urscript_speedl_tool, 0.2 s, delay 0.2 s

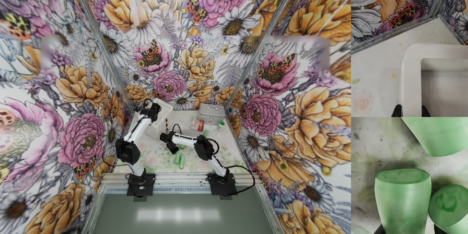R -15 878 342, 5 100 -4, 61 -7 -79, 49. L -257 639 514, -59 68 43, 50 -11 86, 17. Camera 901, 1 76 65, 100 -1 0

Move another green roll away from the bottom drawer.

speedl(in_tool([0.001, 0.005, 0.015, -0.03, 0.01, -0.02]), a=5) # right
rq_move(119) # right
speedl(in_tool([0.000, 0.000, 0.000, 0.00, 0.00, 0.00]), a=5) # left
rq_move(247) # left
